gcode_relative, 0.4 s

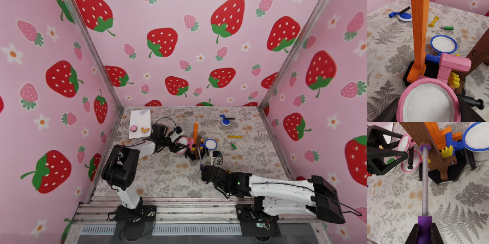R 184 -39 131, 66 41 -63, 8 -87 -48, 15. L 360 69 103, 26 -84 -48, -93 -35 10, 70. Camera -118 62 886, 63 0 -78, -1 -100 -1

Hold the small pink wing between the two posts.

T1 G91 G1 X0.0 Y0.0 Z0.0 A0.0 B0.0 C0.0 S0.0
T2 G91 G1 X-0.1 Y-0.6 Z-0.4 A0.2 B0.1 C-0.1 S28.1
